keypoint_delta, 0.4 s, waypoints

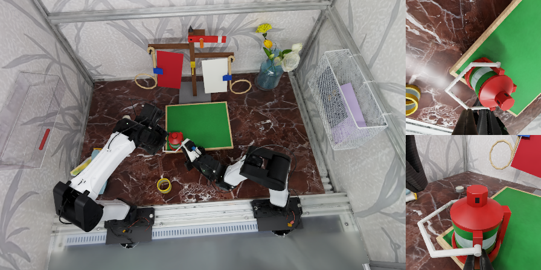R -94 877 386, -69 17 70, 71 0 70, 8. L -167 809 379, 21 94 27, 60 -34 72, 0. Camera 987, -1 89 45, 100 1 0

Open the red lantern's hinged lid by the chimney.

R499501499504498503492498493 L506508506508495504508497504
